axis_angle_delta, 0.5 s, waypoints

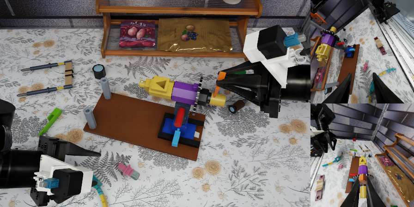R 258 -128 266, 36 87 -32, 93 -30 23, 15. L 142 113 156, 21 -80 -56, -86 12 -50, 49. Camera -30 4 590, 59 -2 -81, -2 -100 1

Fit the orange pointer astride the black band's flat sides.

right position: 0.6 -0.1 -1.7; rotation: -0.10 0.76 -0.64 1.2; gripper: 0.0
left position: 0.1 0.0 0.0; rotation: -0.33 -0.82 -0.47 0.4; gripper: 4.9
